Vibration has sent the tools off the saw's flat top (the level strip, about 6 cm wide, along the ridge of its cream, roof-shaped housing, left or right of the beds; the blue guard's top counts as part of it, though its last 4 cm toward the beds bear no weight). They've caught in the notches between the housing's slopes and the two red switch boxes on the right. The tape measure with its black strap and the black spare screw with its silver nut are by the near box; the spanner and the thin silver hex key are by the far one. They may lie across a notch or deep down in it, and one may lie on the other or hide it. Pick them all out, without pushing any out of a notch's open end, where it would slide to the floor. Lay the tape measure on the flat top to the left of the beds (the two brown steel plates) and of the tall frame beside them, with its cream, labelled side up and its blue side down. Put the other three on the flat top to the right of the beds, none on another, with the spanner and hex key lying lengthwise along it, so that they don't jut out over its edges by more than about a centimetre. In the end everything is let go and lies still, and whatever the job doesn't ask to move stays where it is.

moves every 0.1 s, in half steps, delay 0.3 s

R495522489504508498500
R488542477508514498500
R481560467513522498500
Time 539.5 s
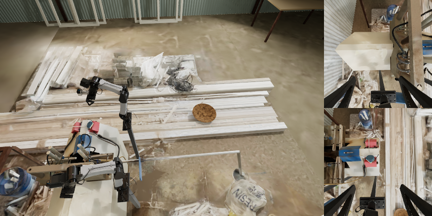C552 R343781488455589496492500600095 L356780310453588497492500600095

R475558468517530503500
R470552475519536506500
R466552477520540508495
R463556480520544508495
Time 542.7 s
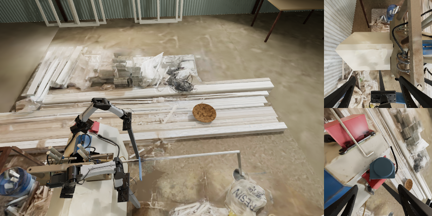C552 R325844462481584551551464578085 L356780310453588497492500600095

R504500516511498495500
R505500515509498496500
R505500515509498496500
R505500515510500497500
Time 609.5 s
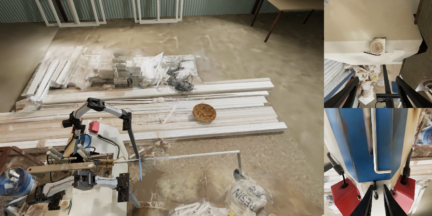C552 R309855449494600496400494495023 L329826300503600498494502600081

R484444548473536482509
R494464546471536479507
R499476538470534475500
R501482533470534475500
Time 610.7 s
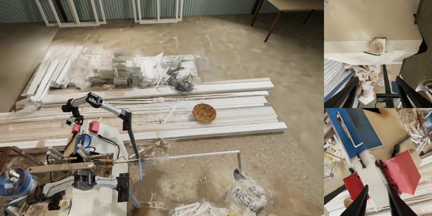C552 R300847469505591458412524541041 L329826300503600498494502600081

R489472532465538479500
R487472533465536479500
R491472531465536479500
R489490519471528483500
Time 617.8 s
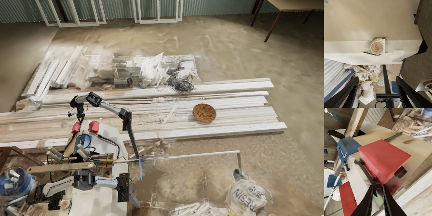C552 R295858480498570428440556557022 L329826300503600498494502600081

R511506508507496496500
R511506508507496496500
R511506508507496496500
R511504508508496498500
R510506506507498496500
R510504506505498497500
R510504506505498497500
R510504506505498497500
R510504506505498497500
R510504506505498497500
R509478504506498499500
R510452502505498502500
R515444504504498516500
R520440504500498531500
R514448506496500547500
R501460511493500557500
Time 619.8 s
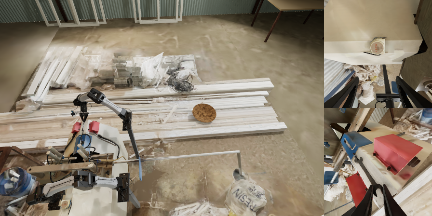C552 R306853480491570429432547556022 L329826300503600498494502600081

R465444511488500584500
R463438512487498585500
R464440509486498579500
R466442508487498572500
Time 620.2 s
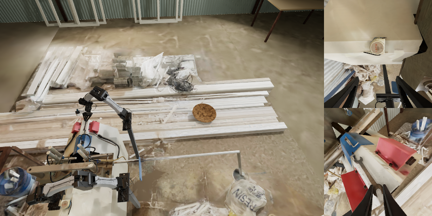C552 R308853482472564428422529556022 L329826300503600498494502600081

R469452504487496560500
R470458502489496550500
R471466501491496540500
R478474500489496532500
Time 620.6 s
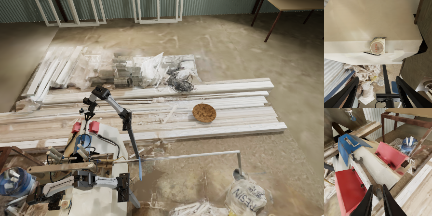C552 R309853483459555427418513556022 L329826300503600498494502600081

R481474498490496525500
R484480499488498521500
R487488497487498520500
R492494497488498517500
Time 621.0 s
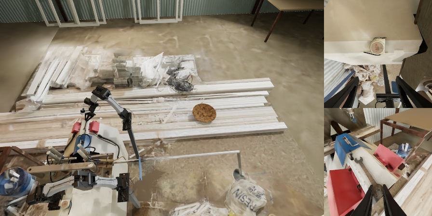C552 R308853484455552427417505555022 L329826300503600498494502600081

R492492497487498515500
R492498497488498513500
R492504497490498512500
R492508497489498510500
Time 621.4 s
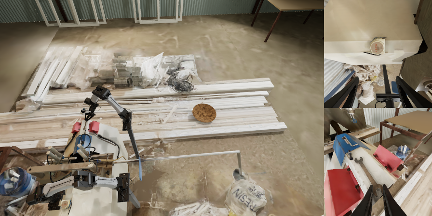C552 R308854484453550427417502555022 L329826300503600498494502600081

R495508498490498507500
R495508498492500506500
R496508500493500504500
R496508500493500504500
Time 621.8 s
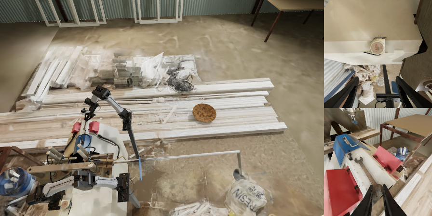C552 R307854484452547426416501554022 L329826300503600498494502600081

R497508499493500504500
R496508500493500504500
R496508500493500504500
R496508500493500504500
R497508499493500504500
R496508500492500502500
R497508499
R497508499
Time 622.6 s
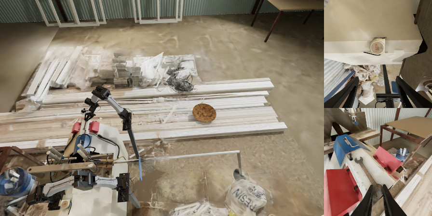C552 R307854484452545425416500554022 L329826300503600498494502600081

R497508499
R498508501
R498508501497502499514
R498508501497502499514
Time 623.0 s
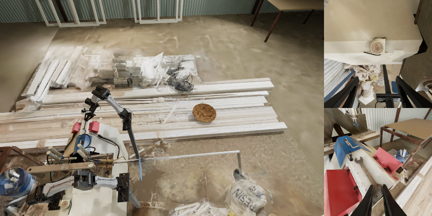C552 R307853484452544424416500554022 L329826300503600498494502600081

R497508499497502499510
R498508501
R498508501
R498508501
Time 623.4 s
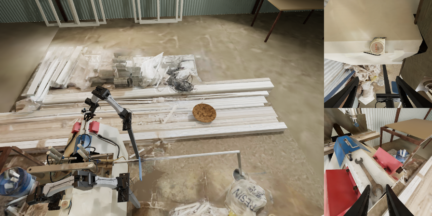C552 R307854484452544424416500554035 L329826300503600498494502600081

R506484508
R515460517
R526426503501516502500
R533392486504530504500
R530368461508540512500
R505360453511546517500
R492378457509548518500
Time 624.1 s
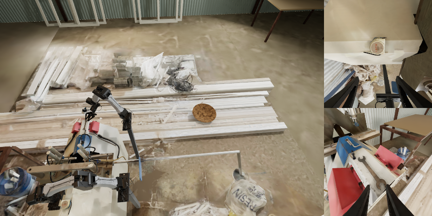C552 R314850484450548428420505559035 L329826300503600498494502600081

R488396468505548515500
R480426492502538513500
R476448505499526512500
R475464513496516511500
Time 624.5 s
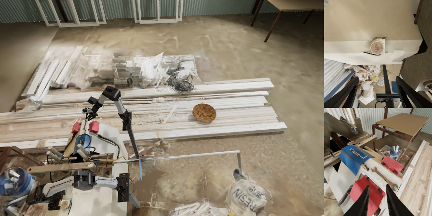C552 R320834474437552442431497573035 L329826300503600498494502600081

R481470507496508511500
R484466504496504513500
R485466501496502515500
R485466501496500515500
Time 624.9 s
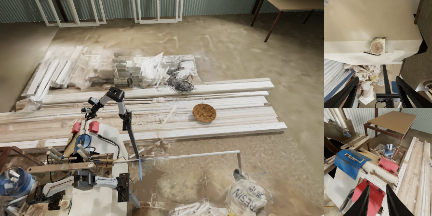C552 R319832474432553450439497579035 L329826300503600498494502600081

R484464499497500517500
R486466498497500517500
R486464498497500517500
R486466498496500515500
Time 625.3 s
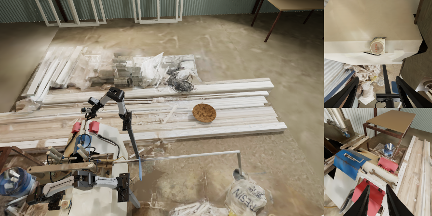C552 R319832474432554450440497580035 L329826300503600498494502600081

R484464499497500517500
R484464499497500517500
R484464499497500517500
R484464499497500517500
R486464498496500515500
R486466498498498514500
R487468497498498514500
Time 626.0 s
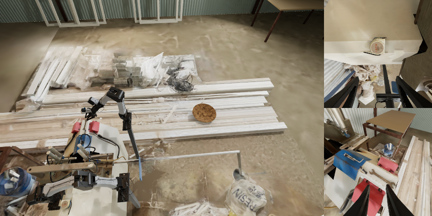C552 R319832474431553450440497580035 L329826300503600498494502600081

R487468497498498514500
R487468497498498514500
R487468497498498514500
R487468497498498514500
R489470496497498513500
R494476496498498510500
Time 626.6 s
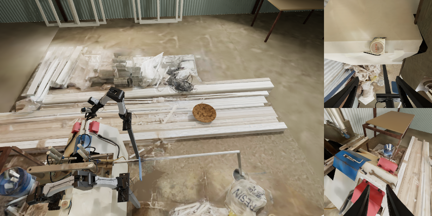C552 R318831474431552451440497580035 L329826300503600498494502600081

R496482497498498505500
R498490496
R500492496
R500492496
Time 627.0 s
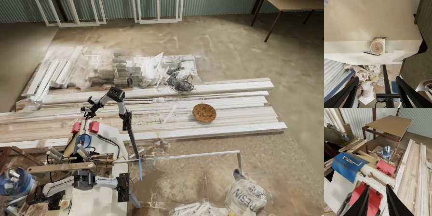C552 R317829475428549451441494580035 L329826300503600498494502600081

R499492498
R499492498
R499492498
R500492496
R500492496
R500492496
R499492498
R499492498
R499492498
R498492496
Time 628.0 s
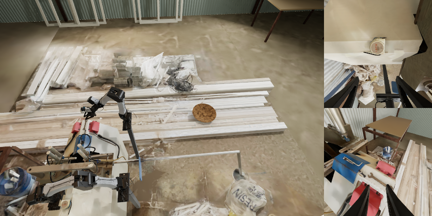C552 R317829474429549450440495580035 L329826300503600498494502600081

done
